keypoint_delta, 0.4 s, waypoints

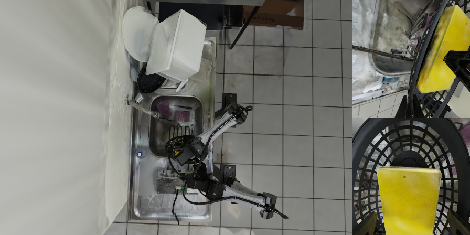R 53 1175 -80, -16 99 -4, 6 5 100, 88. L 114 1194 -155, -22 77 60, -22 -64 74, 5. Camera 1480, 0 100 8, 100 0 0

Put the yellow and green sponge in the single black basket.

R511464515478495497480495506 L500500500501503496499497504
